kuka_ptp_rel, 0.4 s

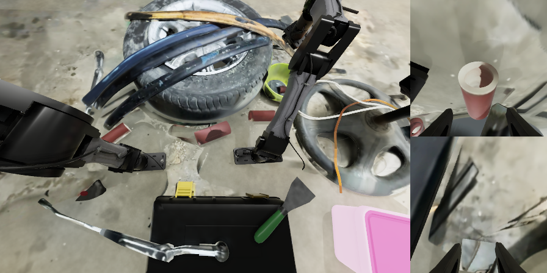R joints -22 146 139 -60 6 37, 533 -479 78, 31 -24 -92, -85 -50 -16, 43. L joints 72 77 45 -68 18 -56, 96 377 73, 23 -26 -94, 77 64 1, 67. Camera -77 6 568, 30 -6 -95, -7 -100 4

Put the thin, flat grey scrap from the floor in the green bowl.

R: PTP_REL {A1 0.26, A2 0.06, A3 -1.12, A4 0.82, A5 -0.27, A6 -0.70}
R: GRIP(41.7)
L: GRIP(67.7)
